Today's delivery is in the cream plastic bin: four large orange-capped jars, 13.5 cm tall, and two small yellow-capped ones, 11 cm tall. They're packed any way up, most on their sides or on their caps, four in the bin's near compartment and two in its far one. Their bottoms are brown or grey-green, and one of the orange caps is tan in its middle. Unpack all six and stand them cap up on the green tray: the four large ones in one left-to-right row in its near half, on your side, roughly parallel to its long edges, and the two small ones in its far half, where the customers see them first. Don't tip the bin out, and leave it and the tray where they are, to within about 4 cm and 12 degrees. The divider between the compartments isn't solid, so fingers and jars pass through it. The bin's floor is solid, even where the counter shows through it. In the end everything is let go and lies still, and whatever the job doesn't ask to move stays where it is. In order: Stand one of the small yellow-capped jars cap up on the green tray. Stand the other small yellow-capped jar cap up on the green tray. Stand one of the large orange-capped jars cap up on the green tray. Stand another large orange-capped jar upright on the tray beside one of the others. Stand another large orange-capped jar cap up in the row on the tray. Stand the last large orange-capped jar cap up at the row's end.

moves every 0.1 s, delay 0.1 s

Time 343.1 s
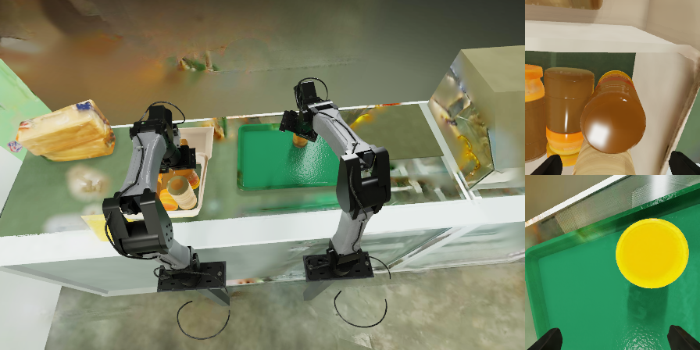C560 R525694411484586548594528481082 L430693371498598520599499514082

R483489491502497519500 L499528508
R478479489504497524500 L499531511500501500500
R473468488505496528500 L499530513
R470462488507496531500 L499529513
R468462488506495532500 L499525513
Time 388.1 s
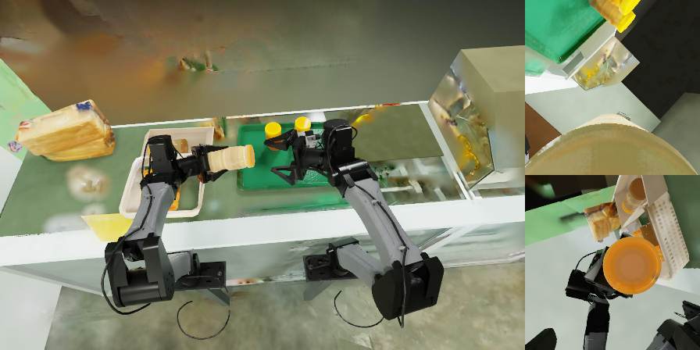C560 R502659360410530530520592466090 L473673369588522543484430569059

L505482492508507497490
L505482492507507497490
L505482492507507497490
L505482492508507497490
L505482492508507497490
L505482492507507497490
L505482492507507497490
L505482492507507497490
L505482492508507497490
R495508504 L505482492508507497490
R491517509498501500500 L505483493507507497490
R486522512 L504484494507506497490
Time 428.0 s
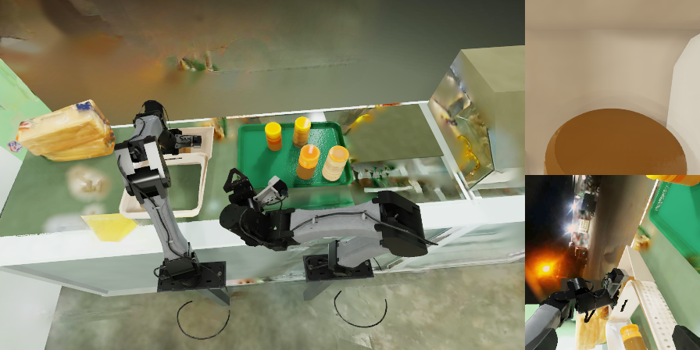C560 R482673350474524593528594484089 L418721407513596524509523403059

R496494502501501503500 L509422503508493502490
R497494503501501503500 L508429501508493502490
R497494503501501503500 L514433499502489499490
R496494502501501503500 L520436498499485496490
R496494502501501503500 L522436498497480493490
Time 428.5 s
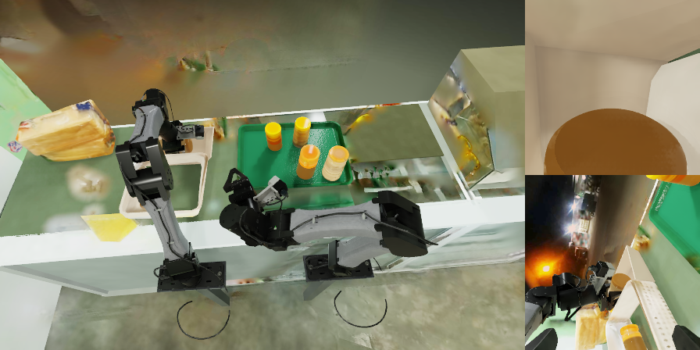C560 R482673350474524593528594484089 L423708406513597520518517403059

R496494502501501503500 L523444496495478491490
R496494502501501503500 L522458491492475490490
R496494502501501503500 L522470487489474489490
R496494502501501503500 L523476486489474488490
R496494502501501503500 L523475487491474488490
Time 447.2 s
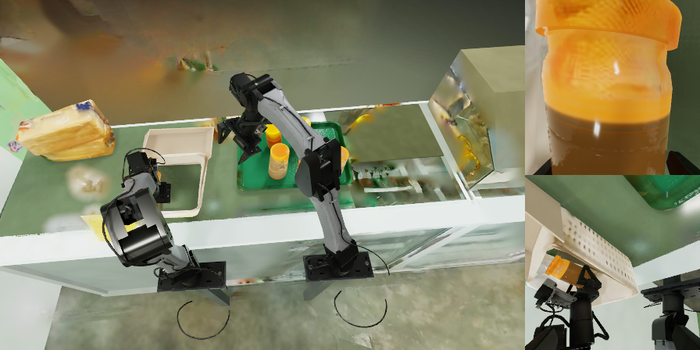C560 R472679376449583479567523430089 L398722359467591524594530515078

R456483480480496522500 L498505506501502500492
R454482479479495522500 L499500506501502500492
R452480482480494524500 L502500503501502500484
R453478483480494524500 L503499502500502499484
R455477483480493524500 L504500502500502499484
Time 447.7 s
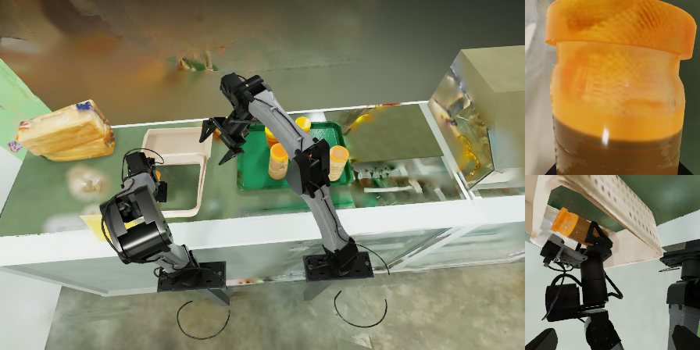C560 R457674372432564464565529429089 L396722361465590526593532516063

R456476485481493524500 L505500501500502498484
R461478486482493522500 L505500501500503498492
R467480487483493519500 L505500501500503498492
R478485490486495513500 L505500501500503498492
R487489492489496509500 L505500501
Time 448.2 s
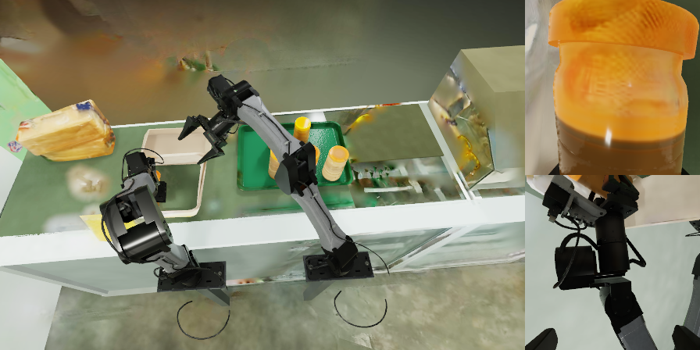C560 R443668370422541452562535429089 L396722361465590526593532516061

R496492494492498505500 L505500501
R500492497496499503500 L505500501
R500494497496499502500 L502487508504502501490
R501494496496499502500 L499474516508501503490
R500495495495499502500 L497466520510501505490
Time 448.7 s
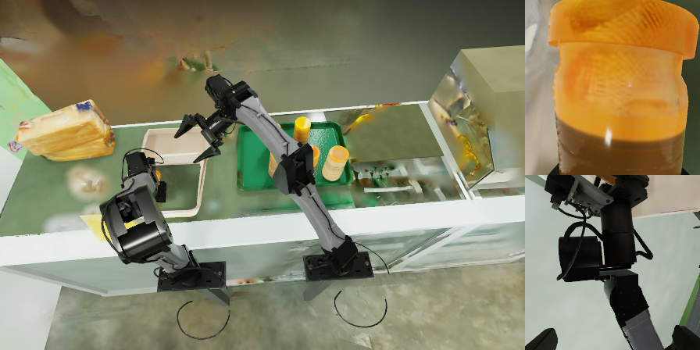C560 R441666370421537451561536429089 L396722361465590526593532516061

R500497495495499501500 L500460517510500505490
R501496495495499501500 L503454515510500505490
R501491495496499502500 L510444518511505503490
R501492495496499502500 L514436521512509503490
R501491495496499502500 L517430521512514502490
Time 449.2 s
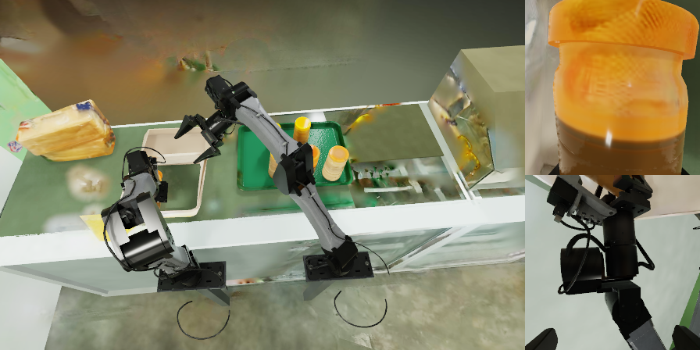C560 R441667370421537450561535429089 L399718359466591525594531514061

R501491495496499502500 L520429518511518502490
R501491495496499502500 L517441516509516502490
R501492494496499502500 L512441510508519502490
R501492494495499502500 L509439506508522501490
R501493495495499502500 L506445507509519501490
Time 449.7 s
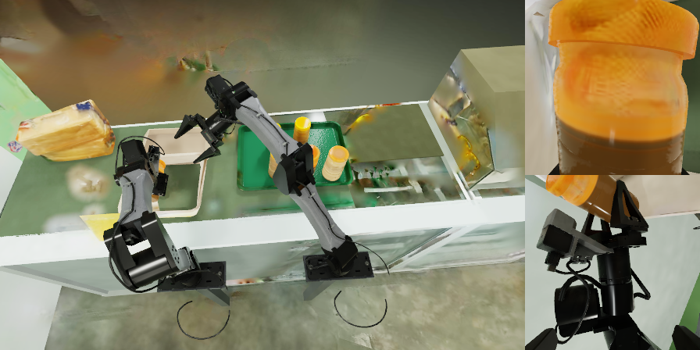C560 R441667370421537450561535429089 L404703361473590533596530498061

R501491495496499502500 L505441506511521502490
R501491495496499502500 L507440504511525503490
R501491494496499502500 L510439502511529502490
R501492495496499502500 L512437501513531503490
R501493495496499502500 L518441501513533503490
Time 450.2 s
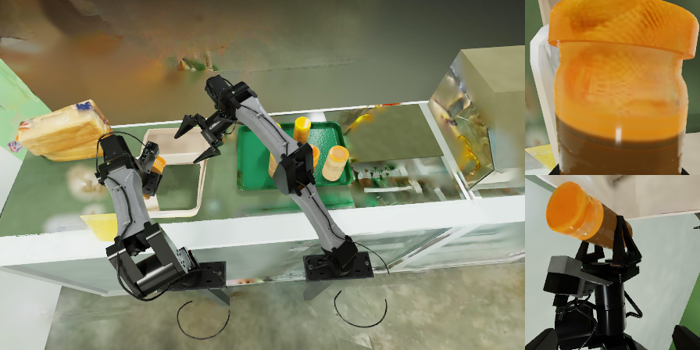C560 R441667370421536450561536429089 L405691358483591539593527476061

R501493495496499502500 L524447500513534502490
R501493494496499502500 L529453500512534502490
R501493494496499502500 L531456501513533502490
R501491494496499502500 L532458501514532502490
R501486494497499503500 L530459502514529502490
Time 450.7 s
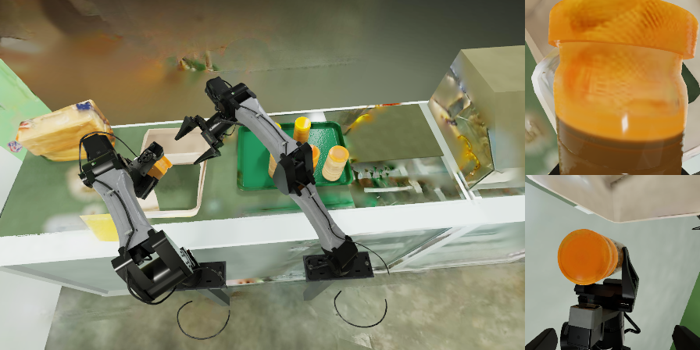C560 R441668370422537450561534429089 L411683355498590544580528447061

R501485494498499503500 L525461503514524501490
R502485494498499503500 L523464504514521501490
R502487495497499503500 L521466503513519501490
R502489495496499502500 L519468504513516500490
R502489494496499502500 L516468505512512500490
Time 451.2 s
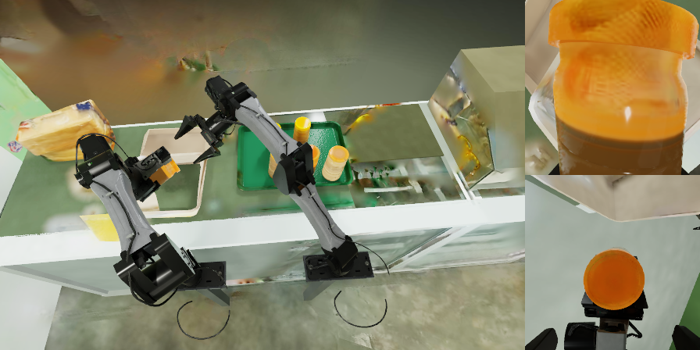C560 R441667370421536450561535429089 L416679353508588546566530431061

R501491494496499502500 L513469506512508499490
R501496494495499500500 L512473507511506499490
R502496494495499500500 L511477506510504498490
R502496494494499500500 L511480506508503498490
R502496494495499500500 L510483506507503497490
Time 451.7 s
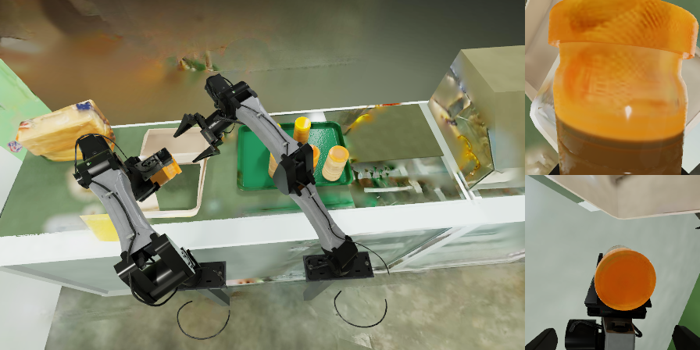C560 R441666370421536451561537430089 L417679353510588546562531428061

R502496494495499500500 L510484506507503497490
R502496494495499500500 L510484505507503497490
R502496494495499500500 L510484506507503497490
R502496494495499500500 L510484506507503497490
R502496495495499500500 L510483506507503497490
R501497496496500500500 L510484506507503497490
R500498498 L510484506507503497490
L510484506507503497490
R501497499 L510484506507503497490
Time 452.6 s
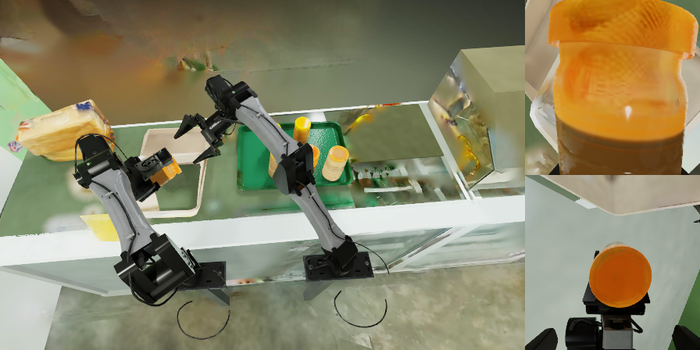C560 R441665369421535449561534428089 L417679353510588546562531428061

R501497499 L510484506507503497490
R500497499 L510484505507503497490
R500496499 L508484505507503498490
R500494499 L506486504506502499490
R500494499 L505487503505502500490
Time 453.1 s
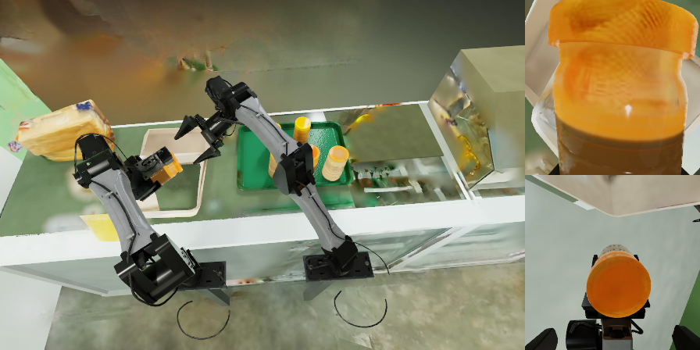C560 R441666369422535449561532428089 L418678353513587548562531428061

R500494499 L504488502505501500490
R500494499 L503488502505501500490
R500494499 L503488502504501501490
R501494499 L504489502504502501490
R501494499 L503489502504501501490
R500494499 L502489502504501501490
R500492499 L502489502504501501490
R500492499502500503500 L502489502504501501490
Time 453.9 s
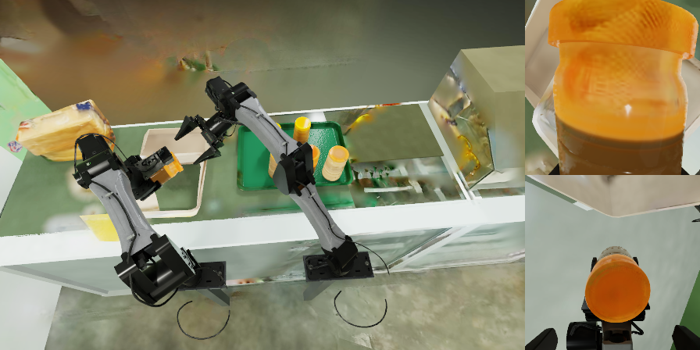C560 R441667369422535448562531428089 L418678354513587548562531428061

R500492500502500503500 L502489502504501501490
R500492499502500503500 L502489502504501501490
R501488499503500503500 L502490502504501500490
R501488499503500503500 L502494501
R501487499503500503500 L502498501
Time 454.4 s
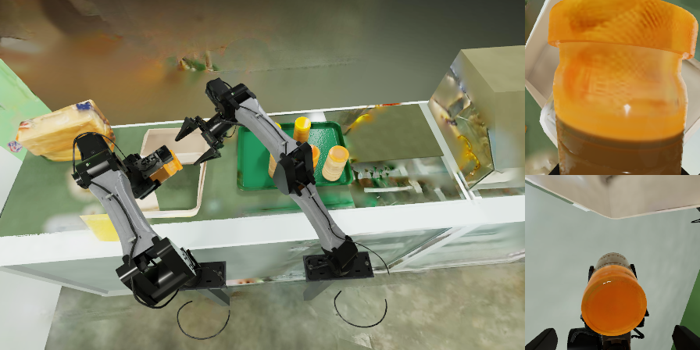C560 R441668369422535448562530427089 L419675354512585551561534428061

R501487499503500503500 L502500501
R501487499503500503500
R500487499503500503500
R500488499503500503500
R500489499502500503500
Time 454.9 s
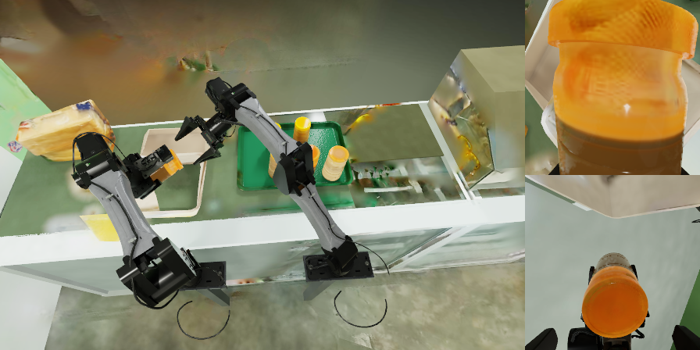C560 R441667369422534448562531428089 L419675354513585551561534429061

R501491499502500502500
R501491498
R497489496505500502500
R493486494509501502500
R488488491509502502500
R483490487509502501500
R477495486509502502500
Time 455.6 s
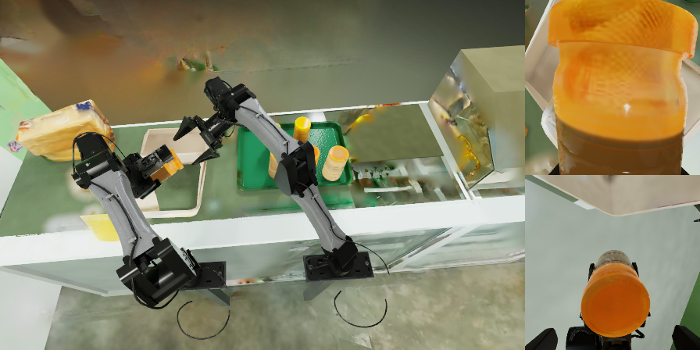C560 R440666367421535449561532428089 L419675354513585551561534428061

R473500489509503502500
R472505492508504502500
R472504495508504502500
R475504498507504502500
R477506500506504502500
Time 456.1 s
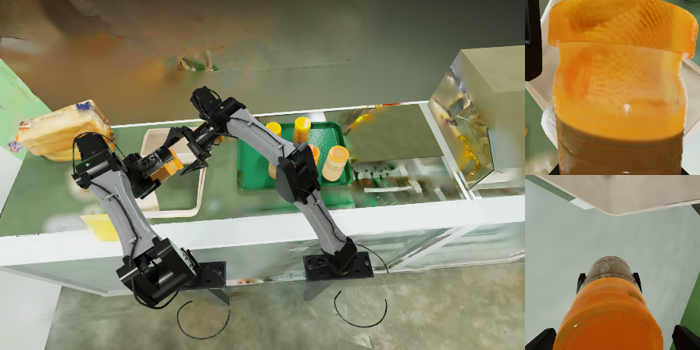C560 R432669360422536449562534429089 L419675354513585551561534428061

R479511500505504500500
R480514500504504499500
R487505502505503501492
R493500503505502501492
R496501505504502501484
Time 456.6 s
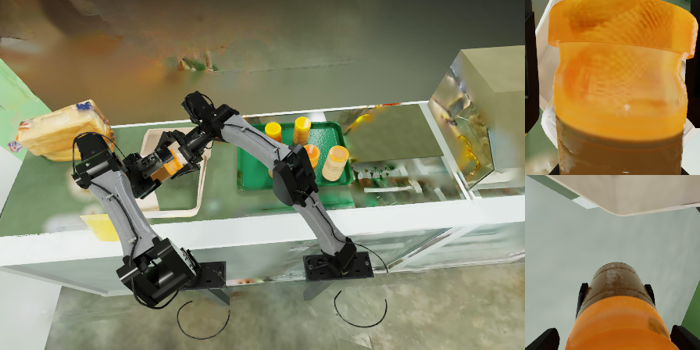C560 R426670358421535450561536429084 L419675354513585551561534428061

R497501505504502501484
R497501505504502501484
R497501505504502501484 L501501498
R497501505504503501484 L501502497
R496501505504502501484 L502502496
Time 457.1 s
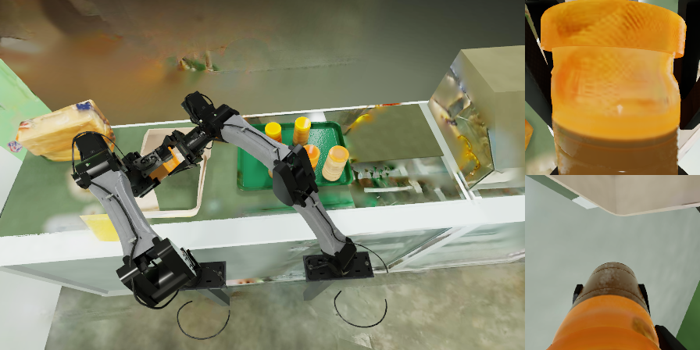C560 R426670358421535450561536429060 L418674355512584553561536429059

R496501505504502501492 L503502496
R497501505504502501492 L503502496
R496501505504502501492 L503502496
R497501505504502501490 L503502496
R495500504504502501490 L502507493495499499531
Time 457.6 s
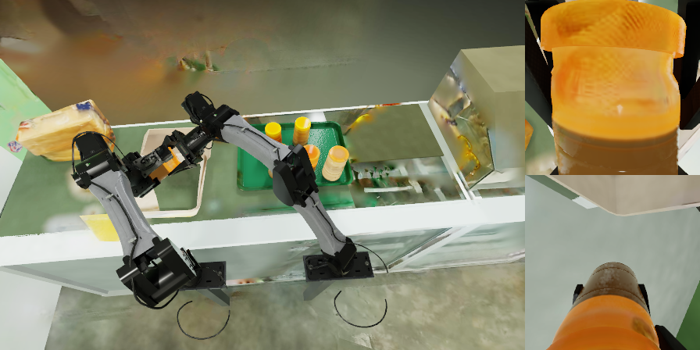C560 R426670358421535450561536429060 L418674355512584553561536429059

R494500503504502502490 L501512490492499498531
R494499502504501503484 L498506481489498498519
R494493499503499505492 L496501472486498497500
R505464499510497510492 L496486466486496495500
R517440499516497514492 L497479463486494493500
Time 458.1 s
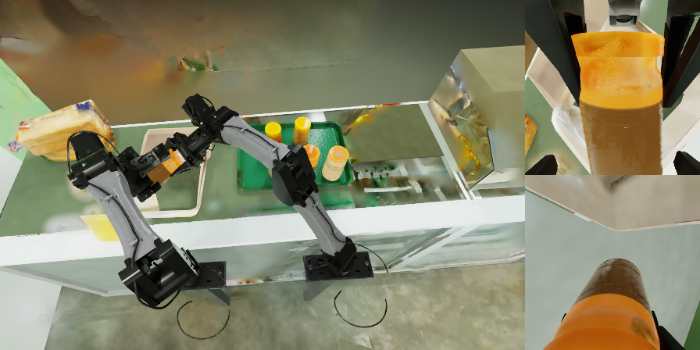C560 R426674359421540454560534427058 L418670353511583554561537430089

R529445503520498507490 L503484473486488491500
R539451505523500501490 L508493483485483490500
R548455507525502496490 L509501494486479488500
R553463506525502492490 L505503501487476489500
R540465501520500496490 L497509498487479492500
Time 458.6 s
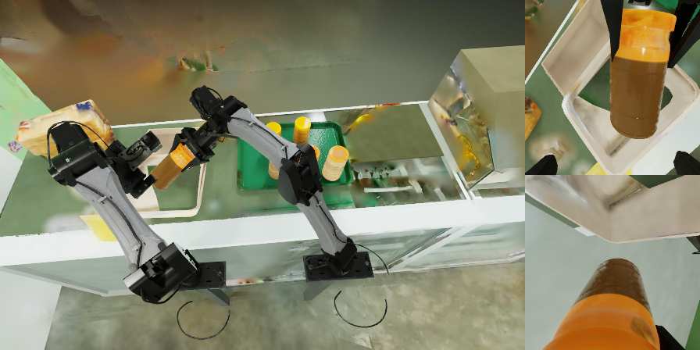C560 R437672363425554462562538432058 L419657350510583555571533438089

R538469501520500494490 L495510499487478492500
R540472502521500492490 L494509500487476493500
R534471502519500495490 L494509500487480495500
R538469504520500494490 L493509499488481495500
R542470508521500492490 L492510498488481496500
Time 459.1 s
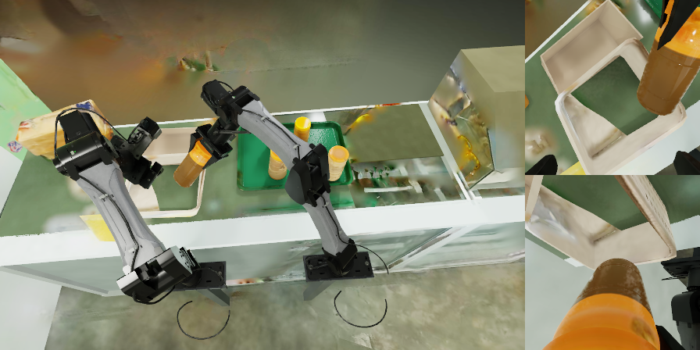C560 R451673366436572473568537436058 L422654353509583555584523451089

R536472506518500494490 L493511497488484497500
R538481507517499491490 L492513495488487499500
R539488508517499489490 L489515494488490500500
R536490506515499490490 L489517493488492501500
R538495510516499487490 L490515493490494501500
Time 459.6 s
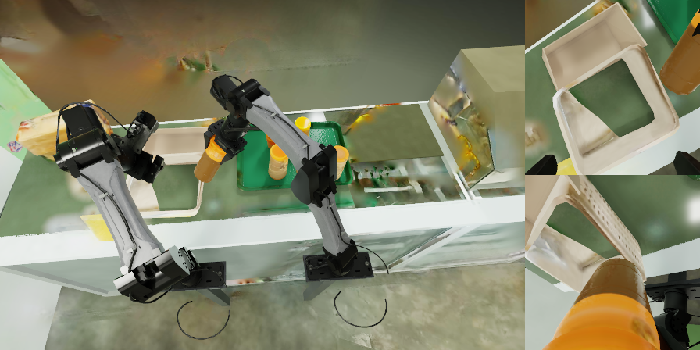C560 R463674370449585485573534441058 L423652354508583555589519459089

R540499514518499484490 L491513492491494501500
R531496513516499488490 L491513492492495501500
R528503516516499487490 L491513492491495501500
R524508520516498486490 L492513493491495501500
R521509521516498486490 L493513493491495501500
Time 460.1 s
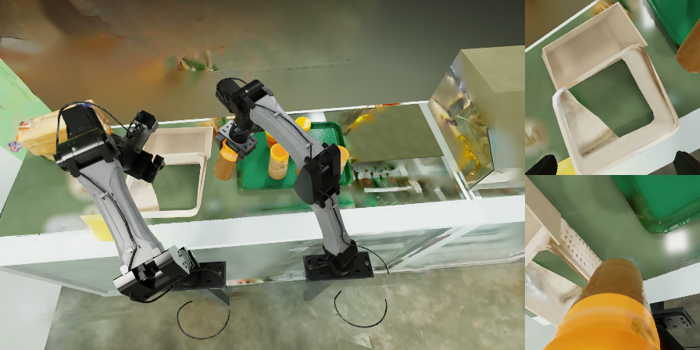C560 R473681374466594494579525444058 L423652355508583555590518460089

R523510527518498484490 L493513493491495501500
R526514531520498481490 L492513493491495501500
R529518533521498477490 L491513492491495501500
R530520535521498474490 L491513492491495501500
R528518535521498474490 L492513493491495501500
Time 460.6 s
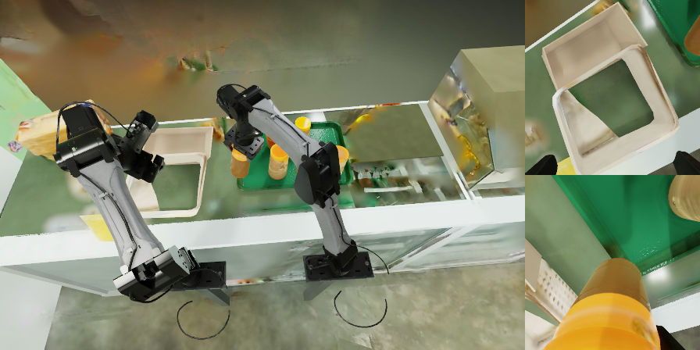C560 R482688380487599507584515448058 L423652355508583555590518460089

R525520534520498474490 L493513493492495501500
R521523529518498477490 L493513493491495501500
R519524526515498480490 L492513493491495501500
R513514522514499487490 L492513492491495501500
R508503519513500493490 L491513492491495501500
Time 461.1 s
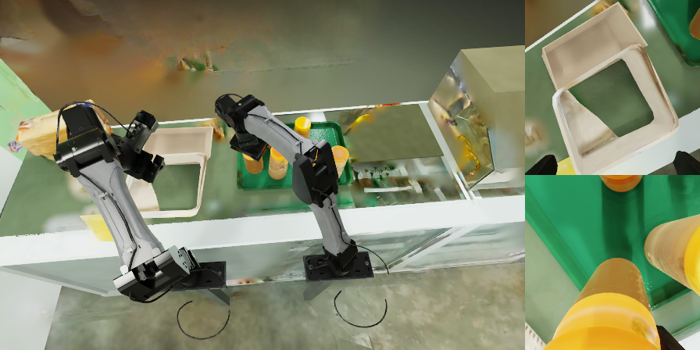C560 R489697387508598520587503451058 L423652355508583555590518460089

R505503517512500495490 L492513493491495501500
R505504515511500495490 L492513493491495501500
R507505512508500494490 L493513493491495501500
R507504509506499493490 L492513493491495501500
R507500509506499494532 L492513493491495501500
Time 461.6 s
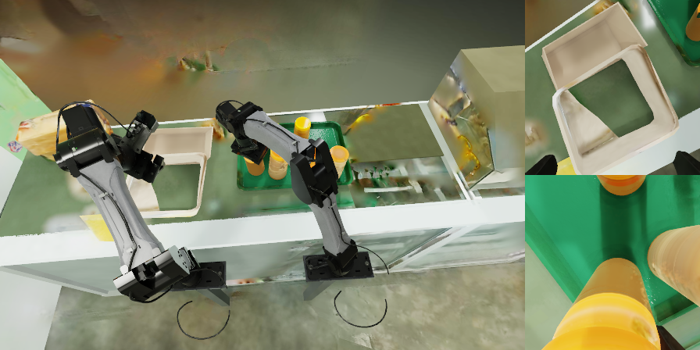C560 R489703388509597521587503451058 L423652355508583555590518460089

R507500509506499494532 L491513492492495502500
R507500508506499494520 L492513492491495502500
R508500507505499493500 L492513493491495501500
R509500506505499493500 L492513493491495501500
R509500505504499493500 L491513492492495502500
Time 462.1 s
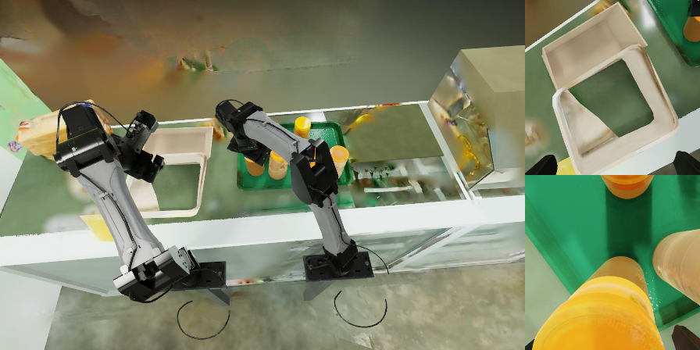C560 R489702389508597523587505451088 L423652355508583555590518460089

R509500505504499493500 L492513492492495502500
R509500505504499493500 L492513493491495501500
R508493502504499493500 L492513493491495501500
R506485498504499492500 L491513492491495501500
R502477493501499493500 L492513492491495502500
R499470488499499494500 L492513493491495501500
R495469489500500496500 L492513493491495501500
R492476491500501497500 L491513492491495502500
